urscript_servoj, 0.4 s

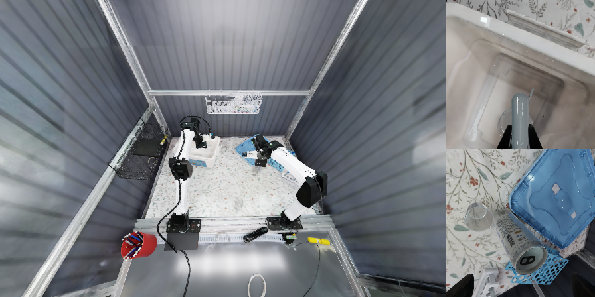R joints 26 96 88 -63 17 -57, 363 -186 199, 41 -12 -90, 89 -14 42, 87. L joints -7 137 150 -90 21 71, 483 190 195, 16 -37 -91, -98 -19 -10, 13. Camera -121 68 902, 63 -1 -77, -2 -100 0
servoj([0.4463, 1.6697, 1.5385, -1.0935, 0.2963, -0.9979]) # right
rq_move(16) # right
servoj([-0.1144, 2.3998, 2.6181, -1.5724, 0.3606, 1.2468]) # left
rq_move(221) # left

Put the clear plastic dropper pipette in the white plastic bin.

servoj([0.5239, 1.8416, 1.5551, -1.1748, 0.3683, -1.2154]) # right
rq_move(14) # right
servoj([-0.1092, 2.3920, 2.6252, -1.5774, 0.3987, 1.2540]) # left
rq_move(234) # left
